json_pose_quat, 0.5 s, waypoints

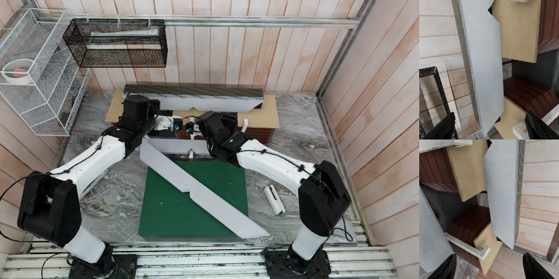R 410 -77 205, 85 -12 -52, 50 -14 85, 74. L 464 156 211, 84 -18 -51, -50 12 -86, 75. Camera -123 -11 898, 56 -2 -83, -2 -100 1
{"right": {"position": [0.410, -0.077, 0.205], "rotation": [0.360, 0.677, 0.549, 0.333], "gripper": 0.074}, "left": {"position": [0.464, 0.156, 0.211], "rotation": [0.314, -0.543, 0.679, -0.381], "gripper": 0.075}}

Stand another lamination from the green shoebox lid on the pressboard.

{"right": {"position": [0.250, -0.089, 0.191], "rotation": [0.204, 0.830, 0.506, 0.121], "gripper": 0.073}, "left": {"position": [0.369, 0.149, 0.189], "rotation": [0.121, -0.505, 0.832, -0.193], "gripper": 0.073}}
